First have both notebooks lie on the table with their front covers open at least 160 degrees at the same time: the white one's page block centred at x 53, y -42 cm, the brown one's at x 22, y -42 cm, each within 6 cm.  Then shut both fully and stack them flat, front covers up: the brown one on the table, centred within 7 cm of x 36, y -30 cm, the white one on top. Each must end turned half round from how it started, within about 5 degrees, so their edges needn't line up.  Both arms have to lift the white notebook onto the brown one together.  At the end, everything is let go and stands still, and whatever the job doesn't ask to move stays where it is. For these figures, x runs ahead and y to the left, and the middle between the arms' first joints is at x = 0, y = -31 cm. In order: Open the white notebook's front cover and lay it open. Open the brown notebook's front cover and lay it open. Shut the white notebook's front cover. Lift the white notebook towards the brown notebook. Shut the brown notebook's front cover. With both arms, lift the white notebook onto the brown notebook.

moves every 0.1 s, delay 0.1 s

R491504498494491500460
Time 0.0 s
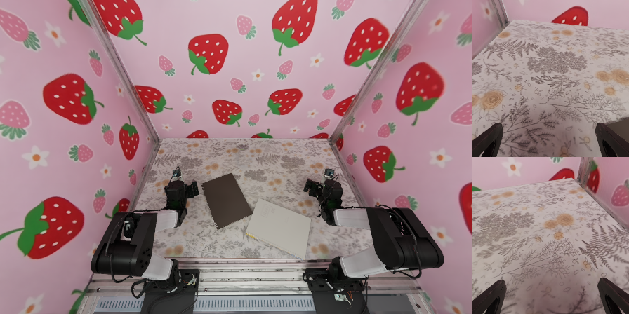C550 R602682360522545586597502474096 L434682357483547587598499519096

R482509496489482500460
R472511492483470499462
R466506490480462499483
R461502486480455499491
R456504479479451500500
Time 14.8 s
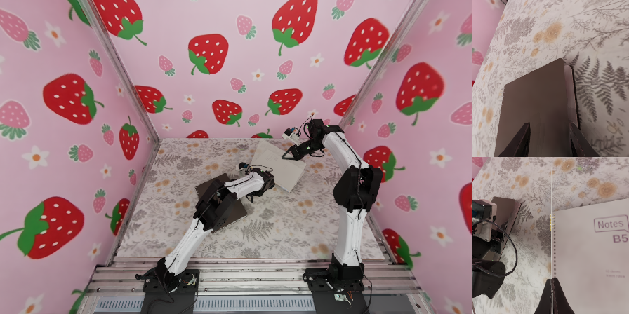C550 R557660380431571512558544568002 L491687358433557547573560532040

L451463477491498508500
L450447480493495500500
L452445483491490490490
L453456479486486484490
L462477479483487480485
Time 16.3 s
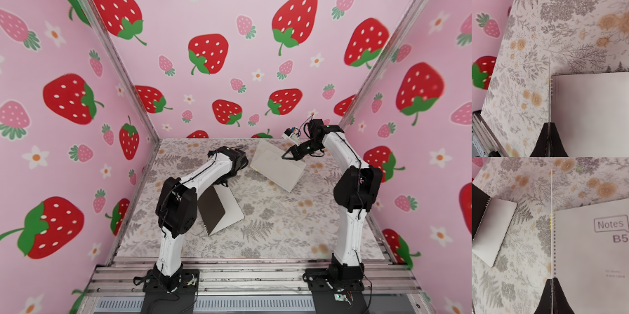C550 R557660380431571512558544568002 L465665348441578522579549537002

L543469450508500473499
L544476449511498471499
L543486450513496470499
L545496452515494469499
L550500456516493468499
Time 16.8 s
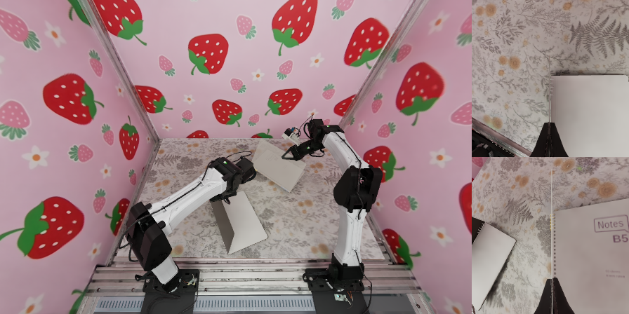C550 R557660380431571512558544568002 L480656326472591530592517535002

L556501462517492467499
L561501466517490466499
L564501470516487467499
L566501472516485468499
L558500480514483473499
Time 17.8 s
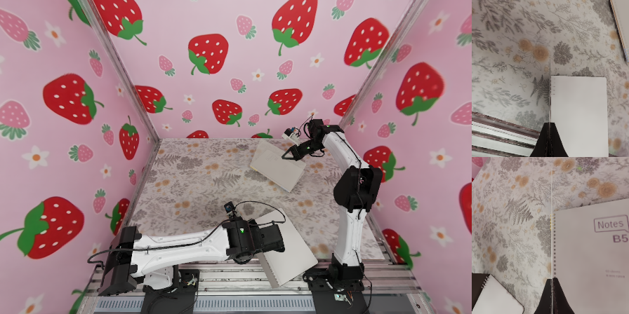C550 R557660380431571512558544568002 L508661296508587549585469542002

L515494511506493491499
L514494511506494492499
L512494511506495493499
L509494509505496495499
L506494506504498497499
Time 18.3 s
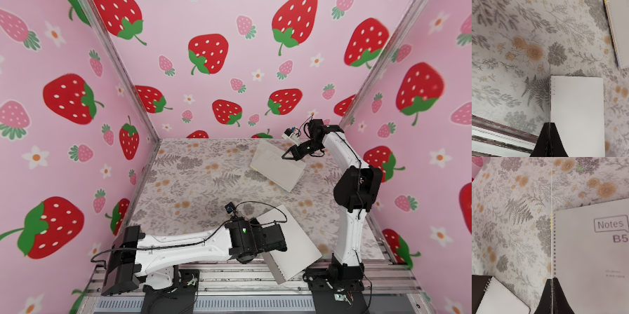C550 R557660380431571512558544568002 L511662297510585552581463545002

L503494504502499498499
L501495502
L500497501
hold
hold
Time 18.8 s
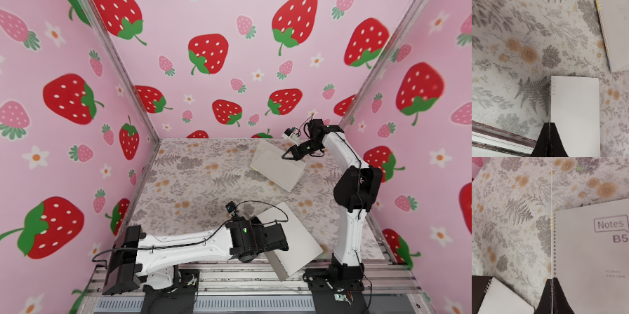C550 R557660380431571512558544568002 L513661299511583554579459546002

hold
R490494498505498496498 L494499511502500497499
R480487496509496493498 L489498523503499494499
R468482492516494488498 L488507521504499493499
R459471487523493485498 L490516512503500495499
R458472482526493482498 L497516501502503497499
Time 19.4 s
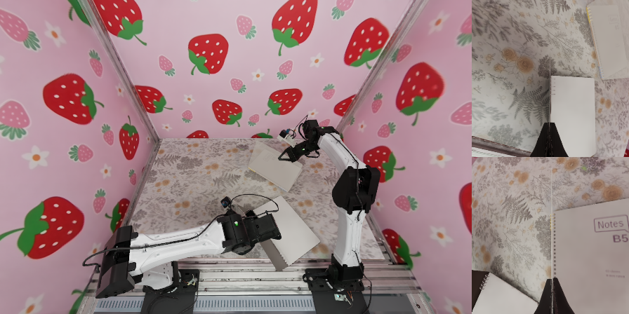C550 R551662379435575513557536574002 L509661305514581557575453547002

R462475484528495482498 L501512498501503499499
R470482488530498483498 L502505497500503499514
R476487490531500483498 L502502497500502499511
R479489491533502483498 L487521489500503496524
R479489492534502484498 L470540480500504495515
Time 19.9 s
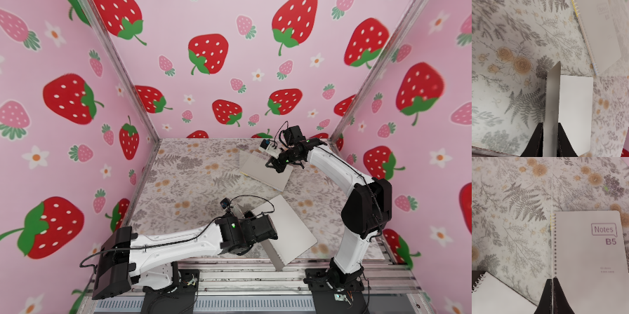C550 R535659366449581528549501587002 L510663306517579559573449546016

R480499492535502484498 L461554476498506493524
R482509492535503484498 L468553477497507491516
R489508497530504486498 L483547481495509487511
R496506502524505489498 L489545483494511487500
R501502509516506493498 L495536486494511489500
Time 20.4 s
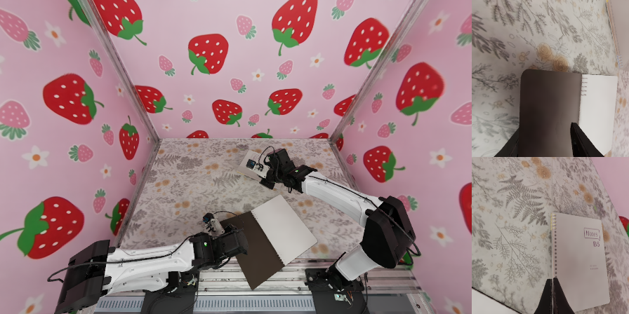C550 R525663356460575553541463583002 L494682298527578557570443544045

R506499511511506496498 L498529489494511491500
R508497510507506497514 L498507488496509494500
R507496509505506498511 L493492486497508496500
R499513495508505497524 L484476482498506499500
R491531481511505495515 L473474477497505503500
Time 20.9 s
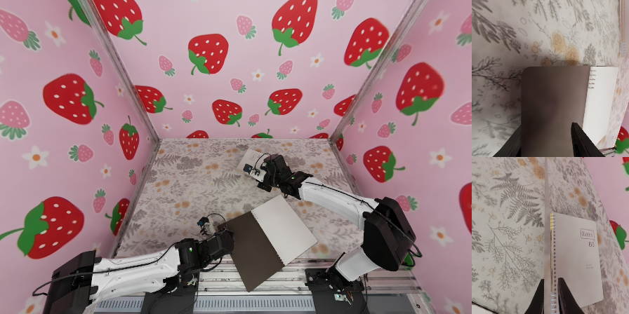C550 R524665356463571560540454579016 L492685296541574553563435542046

R485544472512504494525 L477479493499513512494
R485544475512505495516 L485488511502520519494
R488534489514507499511 L485497529507531527500
R489528496515508501500 L486500531511542530500
R491520500513508502500 L489497526514551528500
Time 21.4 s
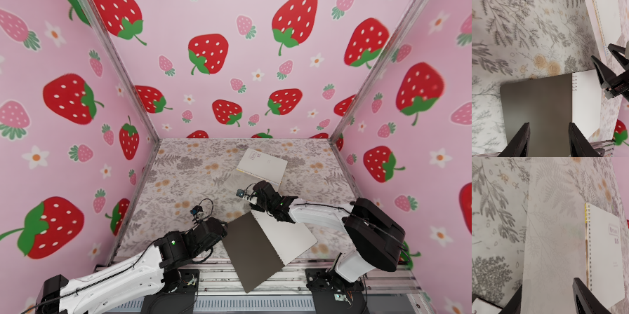C550 R519686342469570564532444576045 L485673303539575553573440531040

R492512503511507503500 L495494520516557525500
R491491501509507505500 L501495515518560522500
R490476496508506505500 L504497512520560521500
R487463486506506504500 L509498510521559518500
R485452480505505504500 L513496511523558515500
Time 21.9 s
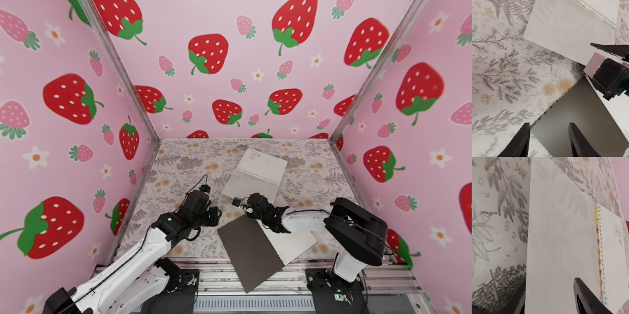C550 R516691338471565570532438572045 L479671315542579545591465477040

R500456503498510511520 L516495513525557513500
R517467529491515518520 L519495515527556511500
R539483553483520526511 L522495515529556509500
R547491561479521533500 L524496515530555507500
R544488557479519540500 L526497515531554505500
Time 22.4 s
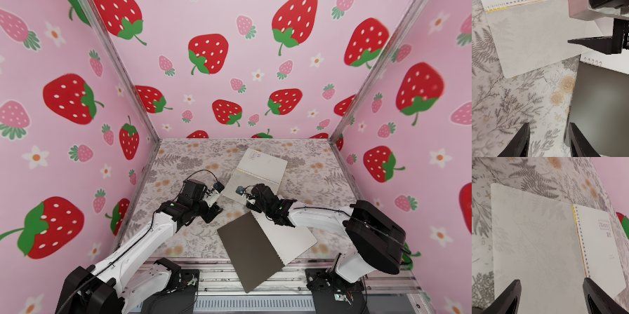C550 R521681346470565570552450569065 L481672322553577536563493423040

R537483555481517545500 L527498514532553504500
R535482552484515548500 L529499514533552503500
R535482553486515549500 L531500513534551502500
R538484550487514550500 L533502512534550500500
R540481549488514551500 L533505510534550499500
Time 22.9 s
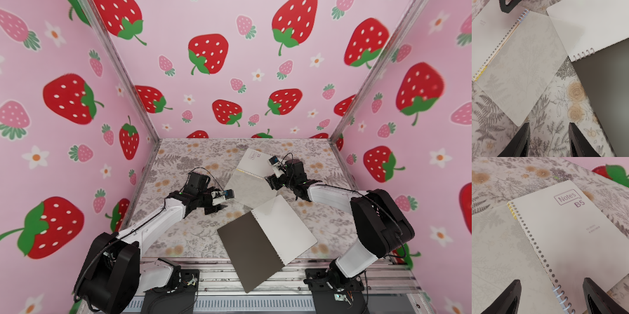C550 R545679369458563566584500554065 L489675329564572527511527404040

R545477547490513552500 L533506507533547498500
R549474545491512552500 L533507504531544497500
R552473540491510552500 L527512500523533496500
R554473536490509552500 L521517499514522495500
R557474530489506552500 L516518496507515495500
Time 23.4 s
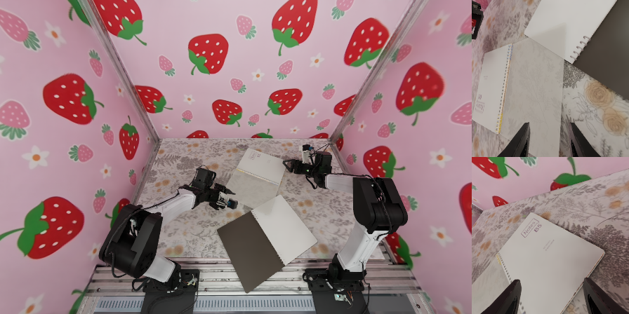C550 R571677387443543570577557528065 L496680335572566520470556423040

R559475526487504552500 L512519493502510495500
R547478517488501544500 L510515489499508495500
R534480510490498536500 L508511486498507495500
R513483504494496523500 L508507484497507496500
R499486503497495514500 L507507484496507496500
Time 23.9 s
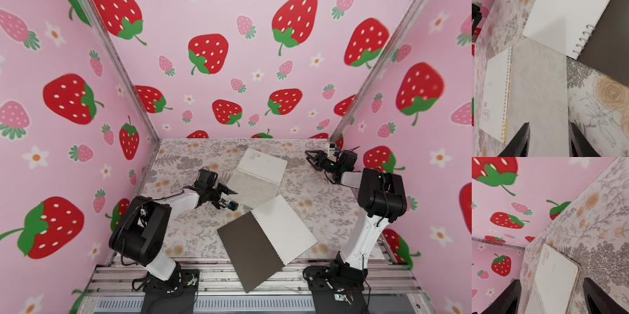C550 R595672396434520573538592510065 L498684338574564521467563430040

R495490502499496507500 L506508483495507497500
R497494503500498504500 L506508483495506497500
R499496504 L505508484495505497500
R499496505 L504505488496504498500
R500498504 L503501494498502498500
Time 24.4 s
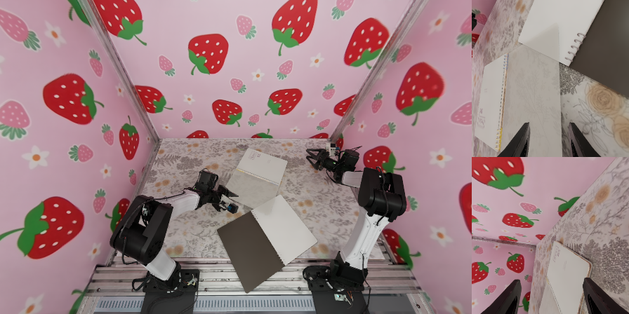C550 R594670395430515570530595509065 L499685334576563516465561429040

R499499503 L501499498
hold
hold
hold
hold
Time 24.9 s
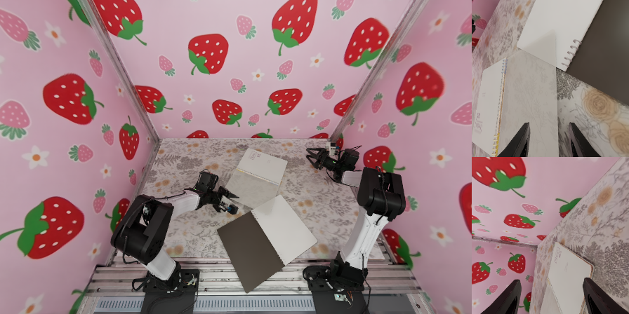C550 R594669396430514570529595509065 L500685333578561514465561429040

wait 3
L501504505
L502509509500498500500
L503513513500497500500
L503514515499496500500
L503514514500496500500
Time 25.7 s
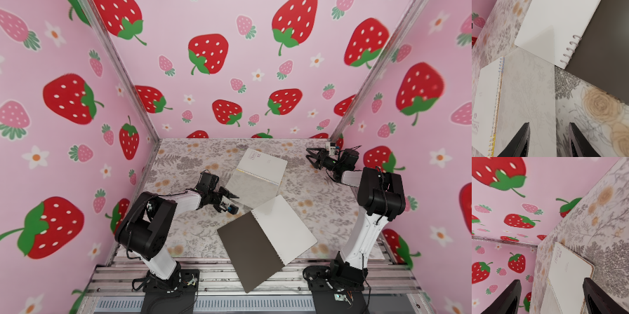C550 R594669396430514570529595509065 L500689334578562514465561429040

L502513513501496500500
L502511511501497500500
L501510509501497500500
L500509507
L500508506
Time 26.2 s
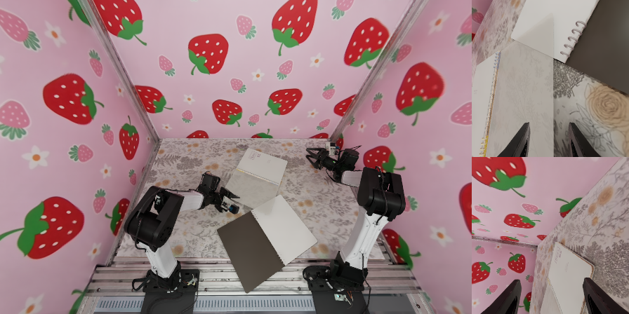C550 R594669396430514570529595509065 L501693337578561516467561428040

L500509505
L500509505
L501508507499498502500
L501508508498498502500
L502508511498498503500
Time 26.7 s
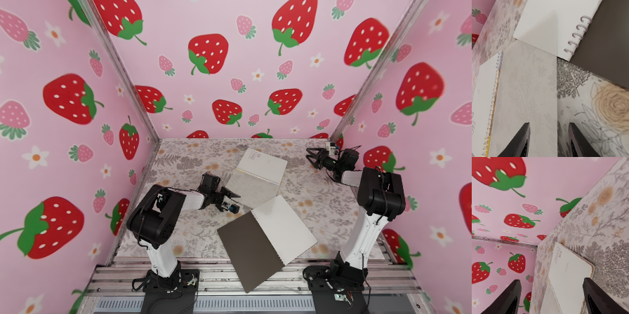C550 R594669396430514570529595509065 L502693338579559517468563430040

L502508512497497503500
L502507513497497503500
L502506512497497504500
L502505513497497504500
L502504513497497504500
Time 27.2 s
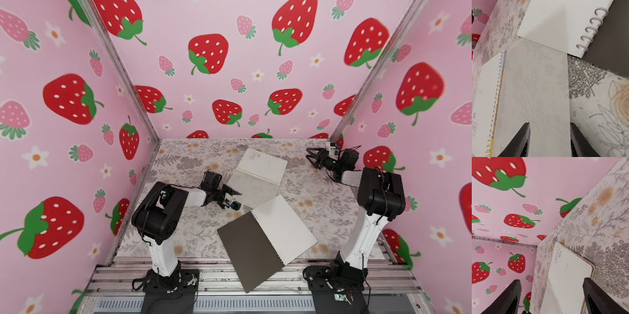C550 R594669396430514570529595509065 L504693342579559517468564430040

L502501514498497503500
L503499515498497503500
L503495516499497503500
L504492517499497502500
L504488518502497501500
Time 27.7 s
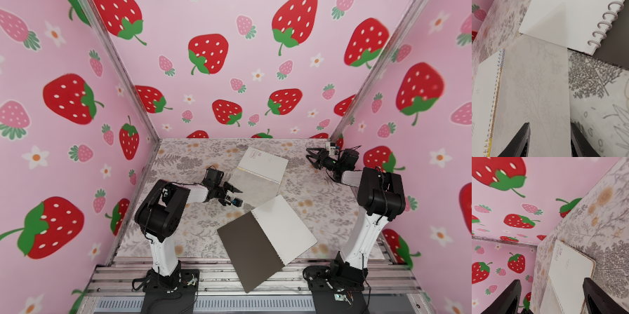C550 R594669396430514570529595509065 L505693345578560516467562429040

L505486519503497500500
L505483519506498498500
L506478520509498497500
L510469528508498497500
L514459538507498498500
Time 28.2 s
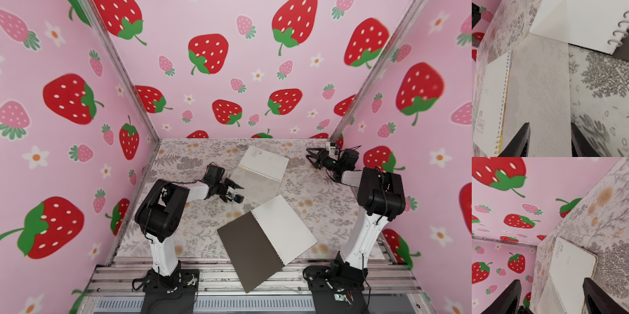C550 R594669396430514570529595509065 L506689348579559518468564430040

L519447548504498499500
L520448549498497502500
L517465542489497506490
L514482535481497509490
L509500523474497512485
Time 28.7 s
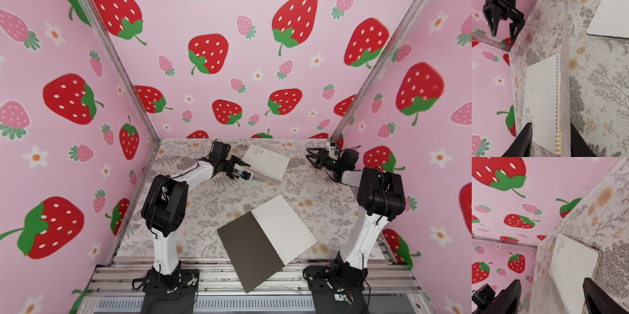C550 R594669396430514570529595509065 L515666369581554523470572437033

L503511512470497515490
L497517498474497513474
L493519489480498510479
L492519487486498507491
L494512489490498505500
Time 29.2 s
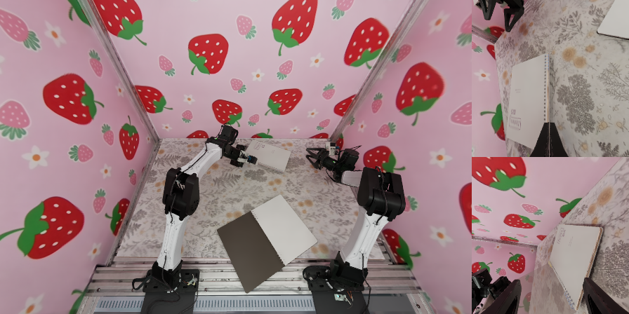C550 R594669396430514570529595509065 L518665376575565512464555424002

L497505495493498502500
L497505496494498502500
L505493486494492502499
L513482478494485502499
L526481470493475502499
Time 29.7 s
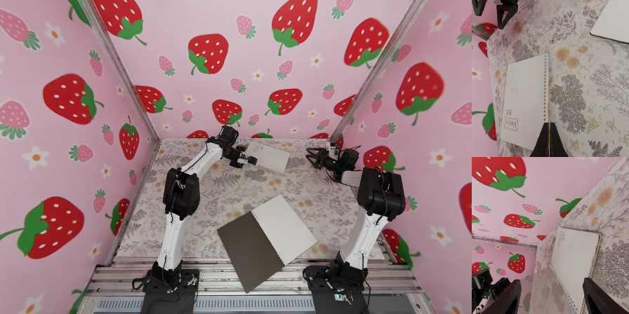C550 R594669396430514570529595509065 L518665375573567511465551422002

L535480467492469501499
L542481476494465500499
L542484487497462499499
L532484499497460499499
L520484506496459499499
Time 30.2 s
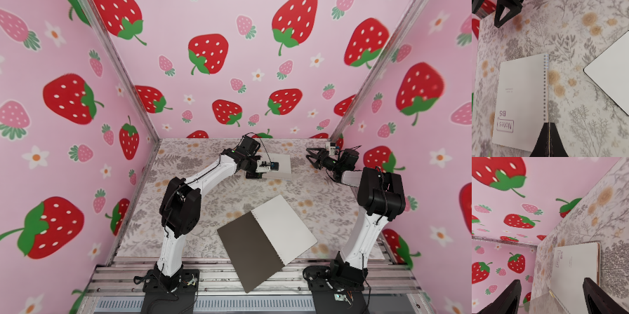C550 R594669396430514570529595509065 L535662359564573522490537408002

L503482514493459498499
L493482517491459497499
L483483525490460496499
L479484528489461495499
L478485529488463493499
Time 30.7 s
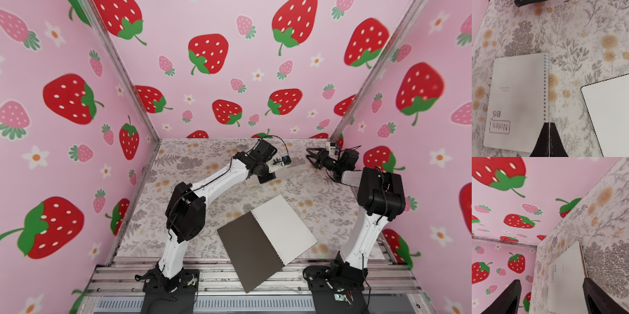C550 R594669396430515570529595509065 L540659356553578533528521406002

L475487530488464491499
L472488533488465489499
L472490534488465488499
L476491536489466486499
L480493536490467485499
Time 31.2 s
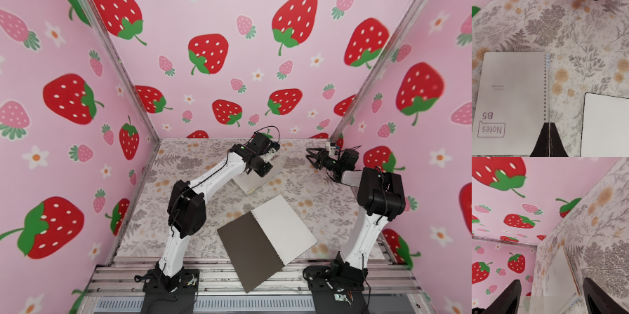C550 R594669396430515570529595509065 L533658363547581535564497423002

L484495535491468483499
L487496536491469481499
L489499537492469479499
L490501538493470478499
L492504535495470477499
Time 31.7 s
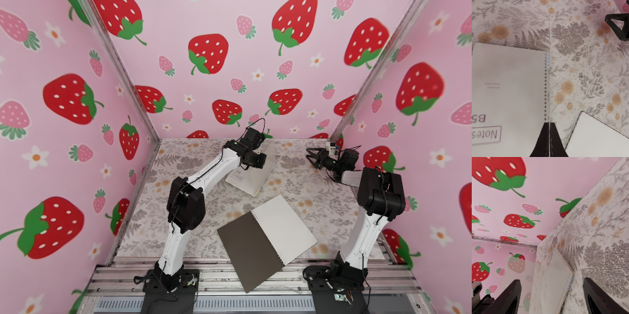C550 R594669396430515570529595509065 L528658371549578538583470453002

L494506533496471475499
L495505529497471474499
L494501526497471474499
L495499523498471473499
L496497521500471472499
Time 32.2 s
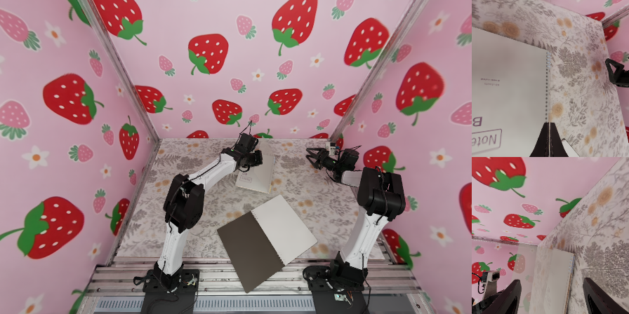C550 R594669396430515570529595509065 L529664378558567547580443483002

L499496518502471471499
L502495517503471471499
R494505498 L508494516506471470499
R487510495 L511493516508470470499
R479516492 L517493515510471469499
